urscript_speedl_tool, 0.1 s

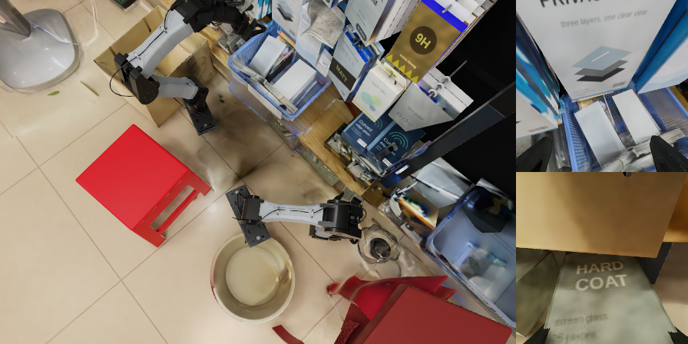R 369 1261 263, 55 26 79, 81 3 -58, 75. L -5 850 752, 74 57 34, 43 -2 -90, 92. Camera 1304, 0 96 28, 100 0 0

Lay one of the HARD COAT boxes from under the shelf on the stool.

speedl(in_tool([0.006, 0.001, -0.031, -0.02, -0.03, 0.00]), a=5) # right
rq_move(160) # right
speedl(in_tool([0.000, 0.000, 0.000, 0.00, 0.00, 0.00]), a=5) # left
rq_move(0) # left
